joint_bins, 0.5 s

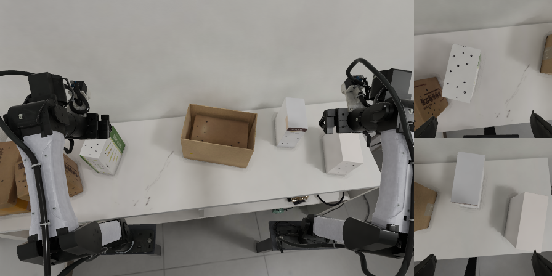R joints -12 77 99 -83 -5 -12, 278 -353 319, 48 -1 -88, 2 -100 3, 92. L joints 13 78 98 -86 7 11, 272 353 309, 43 -2 -90, 1 -100 2, 92. Camera -83 45 920, 46 -3 -89, -3 -100 2

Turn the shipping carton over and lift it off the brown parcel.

134 123 106 160 122 107 255 126 129 110 159 147 148 227
